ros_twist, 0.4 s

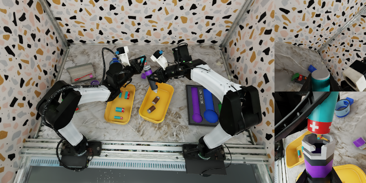R 329 -45 189, 15 80 -58, 77 -46 -44, 35. L 396 3 250, 78 -62 3, -46 -54 71, 26. Camera -136 0 842, 50 3 -87, 3 -100 -2

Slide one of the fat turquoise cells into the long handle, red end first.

right_twist: {linear: {x: 0.002, y: 0.002, z: 0.001}, angular: {x: 0.00, y: 0.01, z: 0.00}}
right_gripper: {position: 0.021}
left_twist: {linear: {x: 0.000, y: 0.001, z: 0.000}, angular: {x: 0.00, y: 0.01, z: 0.00}}
left_gripper: {position: 0.012}
